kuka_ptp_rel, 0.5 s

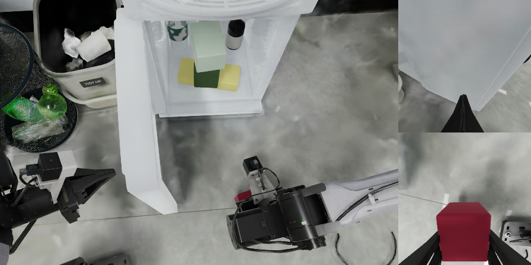R joints 87 73 47 -60 15 85, 49 -110 84, 25 4 -97, 4 -100 -4, 60. L joints 5 55 44 -58 76 62, 174 166 239, 17 -96 -24, -97 -21 13, 0. Camera 24 34 745, 34 -10 -94, -28 -96 0

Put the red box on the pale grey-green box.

R: PTP_REL {A1 -0.23, A2 0.16, A3 0.07, A4 -0.08, A5 0.01, A6 0.16}
R: GRIP(18.7)
